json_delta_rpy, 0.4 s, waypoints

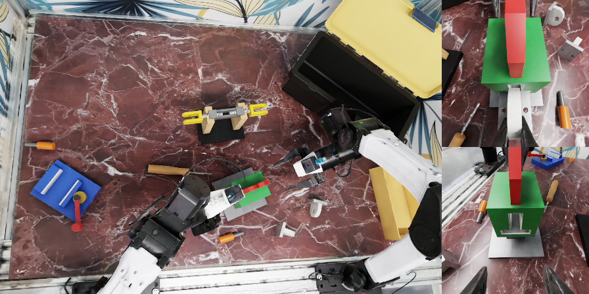R 264 -106 94, -31 82 -48, 94 34 -1, 59. L 203 69 105, 25 -67 -70, -94 -34 0, 12. Camera 153 197 857, 23 -18 -96, -4 -98 17

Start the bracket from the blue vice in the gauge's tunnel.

{"right": {"position": {"x": 0.2, "y": 0.1, "z": 0.1}, "rotation": {"roll": 0.0, "pitch": -0.1, "yaw": 0.0}, "grip": 0.64}, "left": {"position": {"x": -1.2, "y": -0.1, "z": -4.9}, "rotation": {"roll": -0.5, "pitch": 0.0, "yaw": 0.0}, "grip": 0.00}}
